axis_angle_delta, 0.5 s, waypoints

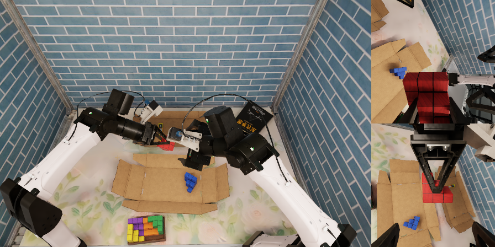R 257 -67 338, 46 62 -63, 88 -24 40, 90. L 295 2 305, 0 -84 -54, -47 -47 75, 35. Camera -119 -62 895, 64 -1 -77, -1 -100 0

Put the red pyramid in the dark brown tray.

right position: 0.7 0.4 0.4; rotation: 0.56 -0.83 0.05 1.8; gripper: 9.1
left position: 0.1 -0.1 0.7; rotation: -0.70 -0.67 -0.23 2.1; gripper: 3.0
